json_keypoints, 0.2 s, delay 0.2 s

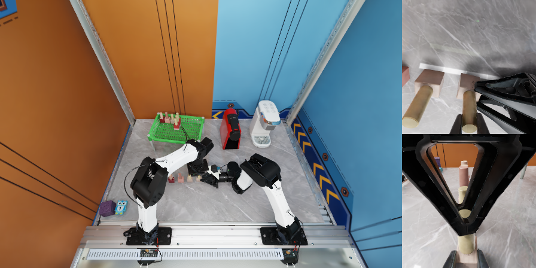R 275 65 29, 1 99 -11, 100 -1 -2, 21. L 274 83 74, -2 -4 -100, 21 -98 4, 14. Camera -124 66 892, 64 0 -77, 0 -100 -1
{"right": {"points": [274.2, -54.3, 42.7, 254.9, 65.1, 29.6, 295.4, 64.7, 28.9]}, "left": {"points": [276.0, 87.9, 193.8, 277.8, 65.8, 74.6, 270.7, 99.2, 73.2]}}

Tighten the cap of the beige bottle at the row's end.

{"right": {"points": [274.2, -54.4, 43.1, 264.9, 65.0, 30.0, 284.9, 64.8, 29.6]}, "left": {"points": [277.9, 85.6, 191.7, 277.8, 69.7, 72.3, 278.5, 89.7, 71.3]}}
